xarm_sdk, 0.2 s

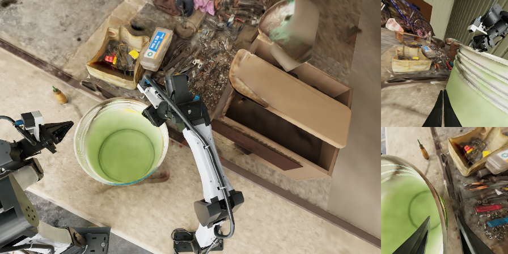R 441 12 231, 32 50 -80, 76 -64 -10, 45. L 386 271 169, 63 -77 1, -74 -60 30, 0. Camera 144 20 908, 33 -21 -92, 1 -98 22
right.set_servo_cartesian([440.6, 12.3, 231.1, -172.8, -35.8, 45.8])
right.set_gripper_position(421)
left.set_servo_cartesian([386.2, 271.0, 168.9, 88.4, -72.6, 40.9])
left.set_gripper_position(0)

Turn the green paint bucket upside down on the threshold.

right.set_servo_cartesian([439.5, 13.0, 233.3, -173.0, -36.3, 45.9])
right.set_gripper_position(423)
left.set_servo_cartesian([386.2, 271.0, 169.0, 88.4, -72.6, 40.9])
